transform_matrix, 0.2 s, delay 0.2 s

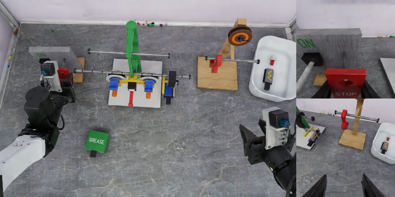R 284 -267 216, 82 22 -53, 26 -97 0, 50. L 456 291 123, 93 1 -36, 1 -100 0, 44. Camera 142 2 817, 33 1 -94, 3 -100 0
right matrix: 0.515 0.262 0.816 0.284 0.142 -0.965 0.220 -0.267 0.845 0.003 -0.535 0.216; gripper: 0.050
left matrix: 0.358 0.013 0.934 0.456 0.002 -1.000 0.013 0.291 0.934 -0.003 -0.358 0.123; gripper: 0.044

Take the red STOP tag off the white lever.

right matrix: 0.515 0.262 0.816 0.283 0.142 -0.965 0.219 -0.267 0.845 0.003 -0.535 0.216
left matrix: 0.362 0.020 0.932 0.463 0.006 -1.000 0.019 0.292 0.932 -0.001 -0.362 0.120; gripper: 0.037
